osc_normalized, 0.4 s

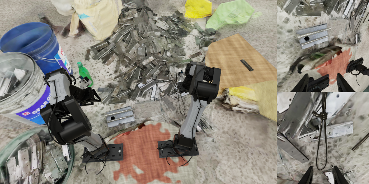R 371 -321 109, 3 -2 -100, 11 -99 2, 36. L 239 229 284, 5 -51 -86, 5 -86 51, 52. Camera -119 21 959, 51 -3 -86, -6 -100 0

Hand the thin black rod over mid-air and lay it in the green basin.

[0.067, -0.340, -0.035, -0.008, -0.003, -0.338, 0.23, 0.179, -0.229, 0.035, -0.101, -0.008, -0.044, -0.09]
